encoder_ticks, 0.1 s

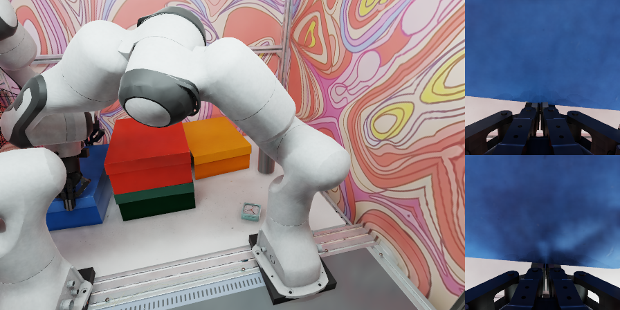R joints -76 -43 133 -101 55 118 -12, 239 294 114, -27 11 -96, -5 -99 -10, 1. L joints 20 23 -22 -121 36 146 97, 603 309 121, 14 19 -97, -17 97 17, 1. Camera -460 -37 644, 83 -21 -52, -25 -97 0
1178,1562,3561,897,2674,3385,1915,1,2275,2310,1799,670,2456,3704,3150,1

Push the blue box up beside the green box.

1193,1583,3530,858,2639,3408,1874,0,2292,2279,1773,612,2413,3704,3175,0
